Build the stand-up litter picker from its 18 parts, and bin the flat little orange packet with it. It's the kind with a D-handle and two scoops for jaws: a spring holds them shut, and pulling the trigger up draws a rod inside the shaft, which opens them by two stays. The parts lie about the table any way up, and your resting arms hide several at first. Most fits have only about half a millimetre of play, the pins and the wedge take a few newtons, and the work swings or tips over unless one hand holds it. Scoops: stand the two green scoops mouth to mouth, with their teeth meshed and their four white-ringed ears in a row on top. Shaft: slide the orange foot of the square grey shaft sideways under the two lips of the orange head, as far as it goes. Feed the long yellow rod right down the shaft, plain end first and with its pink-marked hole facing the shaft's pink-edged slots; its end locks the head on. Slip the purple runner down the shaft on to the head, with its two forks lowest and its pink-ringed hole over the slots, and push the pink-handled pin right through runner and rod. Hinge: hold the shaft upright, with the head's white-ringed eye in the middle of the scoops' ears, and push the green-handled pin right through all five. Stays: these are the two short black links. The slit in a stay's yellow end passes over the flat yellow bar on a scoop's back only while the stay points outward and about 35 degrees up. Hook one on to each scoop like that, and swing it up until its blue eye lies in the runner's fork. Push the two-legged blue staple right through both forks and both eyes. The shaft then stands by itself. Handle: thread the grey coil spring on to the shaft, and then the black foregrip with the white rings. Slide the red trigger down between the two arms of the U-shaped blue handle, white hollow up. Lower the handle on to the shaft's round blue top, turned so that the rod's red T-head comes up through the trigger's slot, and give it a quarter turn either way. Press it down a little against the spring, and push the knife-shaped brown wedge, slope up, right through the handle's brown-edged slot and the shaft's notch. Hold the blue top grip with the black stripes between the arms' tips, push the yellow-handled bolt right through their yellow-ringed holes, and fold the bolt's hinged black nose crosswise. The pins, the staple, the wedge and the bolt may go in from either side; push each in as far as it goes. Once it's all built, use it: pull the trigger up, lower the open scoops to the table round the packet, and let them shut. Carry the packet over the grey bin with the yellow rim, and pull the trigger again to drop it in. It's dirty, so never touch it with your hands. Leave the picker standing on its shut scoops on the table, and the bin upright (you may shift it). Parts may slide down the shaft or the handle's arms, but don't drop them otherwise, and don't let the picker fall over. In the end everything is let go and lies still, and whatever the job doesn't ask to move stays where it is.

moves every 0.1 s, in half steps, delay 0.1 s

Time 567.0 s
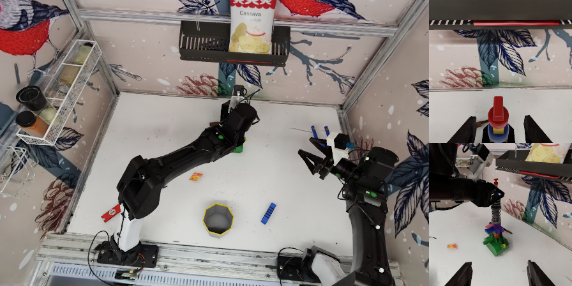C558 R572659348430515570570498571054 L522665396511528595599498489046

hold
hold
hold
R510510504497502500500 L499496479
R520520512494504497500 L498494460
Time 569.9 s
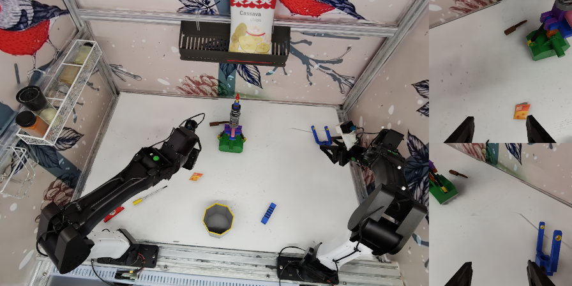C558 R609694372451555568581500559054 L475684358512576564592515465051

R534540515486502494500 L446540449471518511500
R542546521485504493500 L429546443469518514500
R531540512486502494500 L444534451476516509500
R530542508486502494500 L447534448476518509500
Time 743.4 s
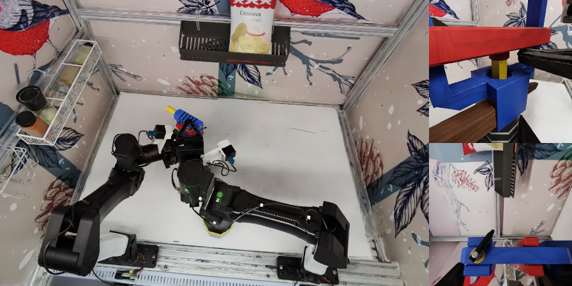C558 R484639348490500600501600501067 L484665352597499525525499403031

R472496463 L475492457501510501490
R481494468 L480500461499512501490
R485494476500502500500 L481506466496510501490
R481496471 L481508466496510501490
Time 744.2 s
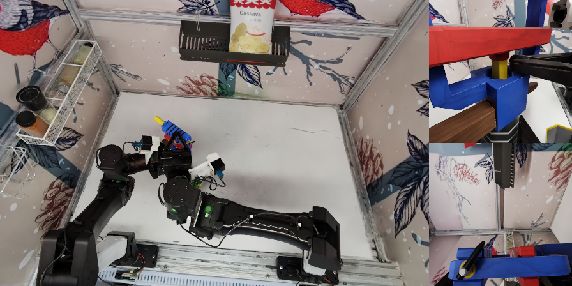C558 R478639339490499599499600501067 L478664342598498518518502402031

R485498481 L488504481494504500490
R485496481 L488506484494504500490
R486496483 L490508487493504501490
R490498487 L493504493494504500490
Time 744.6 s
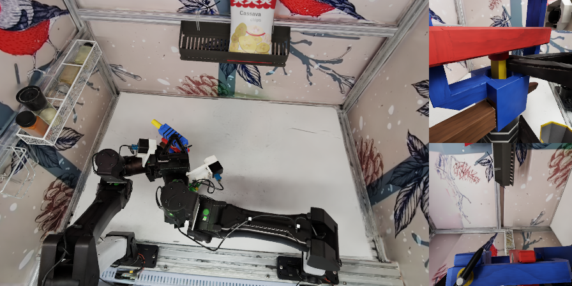C558 R476639337489499599498600500067 L476664339599498516516502401031

R492496491 L496504496
R494498494 L496506499494500500490
R494498497 L497506503494500500490
R496500499 L497508503493500501490
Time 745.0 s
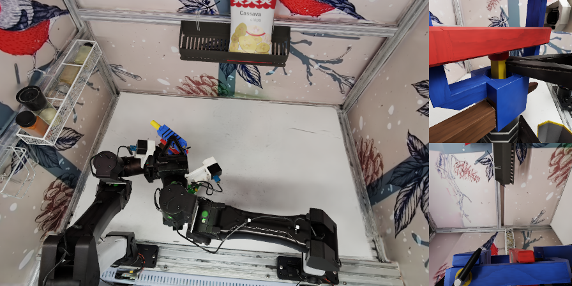C558 R476638336489499599498600501067 L476663339599498515515502401031

R496500499 L497508503
L497508503
L499506504
L499504504
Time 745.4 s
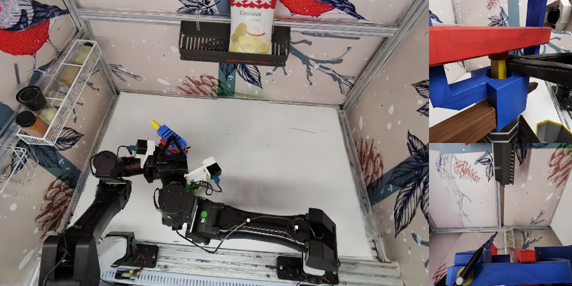C558 R476639336489499599499600501067 L476664338599498515515501401031

L499504504
R500496497
R500496497
R500494497
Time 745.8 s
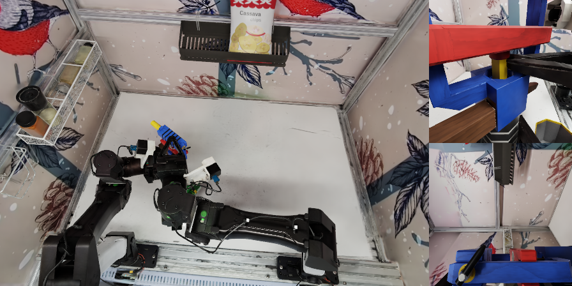C558 R475639336489500599501600500067 L475664338599499515515500401031

R500494497
R500494497
R500494497
R500494497
R500494497
R501494499
R500496497 L500504503
R499498496 L503508503
R499502496500498503492 L503514503
R499504499500498503492 L504520504
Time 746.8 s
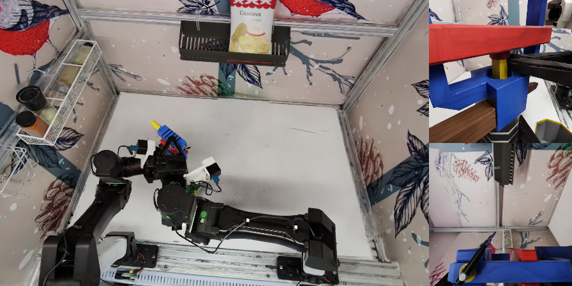C558 R475639336489500599502600500065 L475664338599499515515501401031

R500506500500498503487 L504526504
R501508501500500503491 L503528506
R500506500500498503486 L504526504
R500504500500498503490 L503522503
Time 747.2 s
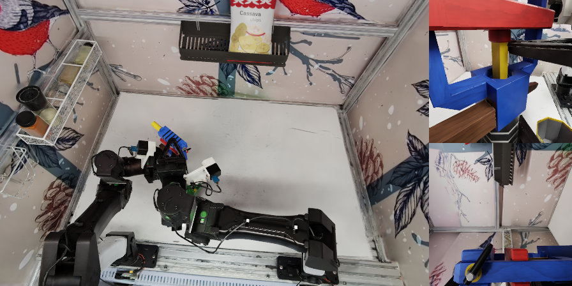C558 R476639336490500599501600500051 L476666339599499514514502401031

R500500500500498503485 L503520503
R500498500500498503490 L503514503
R500498500500498503486 L503512503
R500500500500498500489 L503510503
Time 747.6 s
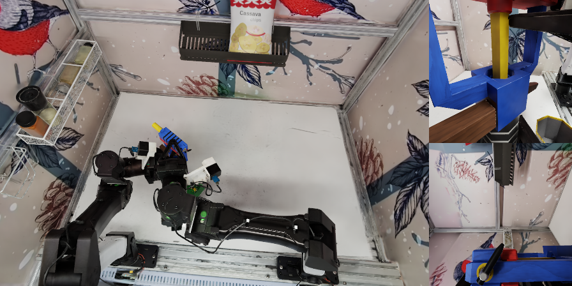C558 R476639336490500599501600500038 L476667339599499514514501401031

R500500500500498500490 L503510503
R500500500499498501490 L501510504
L501508504
L501508504
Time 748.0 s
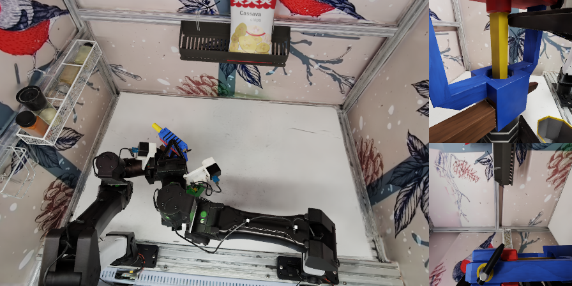C558 R475639336490500599501600500038 L476667339599499514514501401031

L500504506
R500496500 L500504506
R500496500 L499502504
R500494500
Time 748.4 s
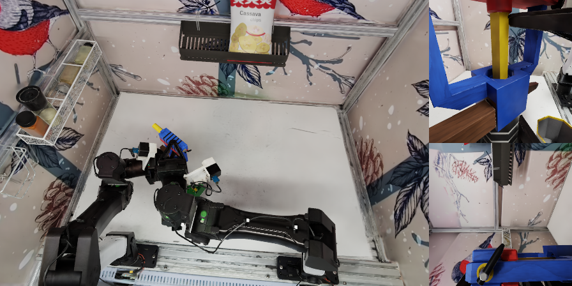C558 R476640336490500599501600500038 L476668339599499515515501401031

R500494500
R500494500
R499494499
R499494499
R500494497
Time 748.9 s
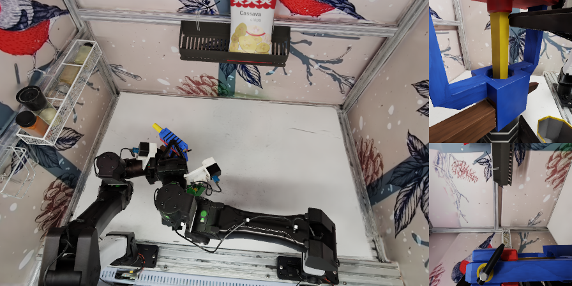C558 R476640336490501599501600500038 L476668339599499515515500401031

R500494497
R500494497
R500494497
R500498497 L499504499
R499502496 L499508499
R499504493 L497510497
R499508493 L497514494
R499514493 L497518494
R500520494 L499520493
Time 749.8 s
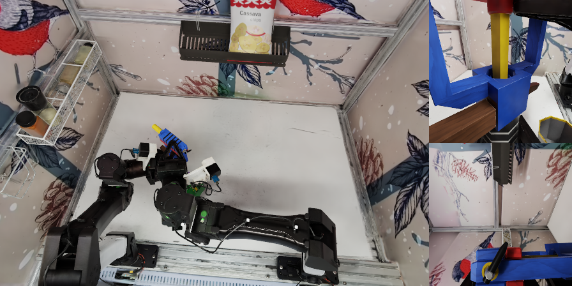C558 R475640336489501599501600500032 L476669339599498517517500401031

R500524494 L499524493
R501524496 L499524493
R503524494503502503506 L499524493
R503524494 L499524493
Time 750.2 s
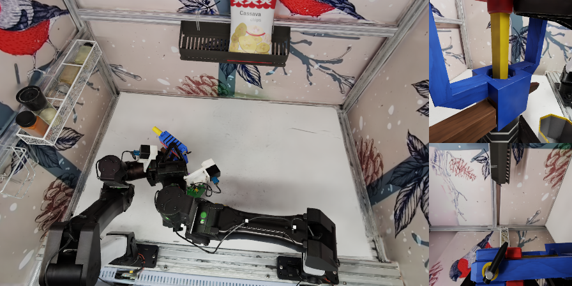C558 R475643336488501599501600499032 L476672339599498517517500401031

R501524496 L499522493
R501522496 L499522493
R501522496 L499522493
R501524496 L499524493
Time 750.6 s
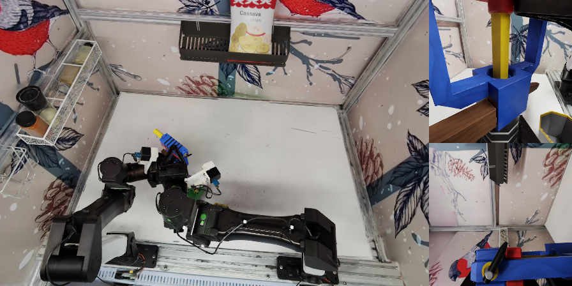C558 R475646336488500599501600500032 L476675339599498517517500401031

R501518496 L499518493
R501514496 L499512493
R501510496 L499510493
R501512496 L499510493
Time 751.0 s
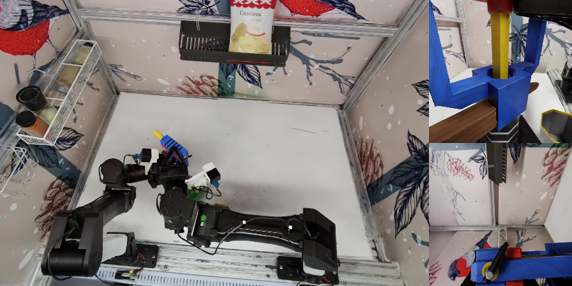C558 R475647336488500599500600500032 L476675339599498517517501401032

R501512496 L499510493
R501512496 L499510493
R500510497 L499510493
R501510499 L499508493
